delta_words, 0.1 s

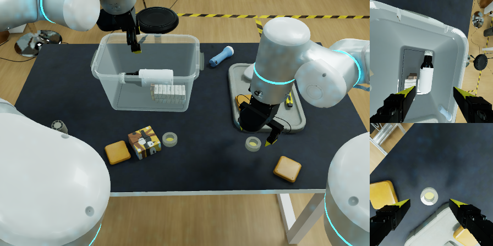R 224 744 584, 0 100 0, -72 0 69, 81. L -145 590 844, 11 94 32, -10 -31 94, 73. Camera 795, 1 76 65, 100 -1 0

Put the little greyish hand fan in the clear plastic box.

R right 0 open 1 L left 7 up 1 near 10 tipnear 1 ccw 2 close 1
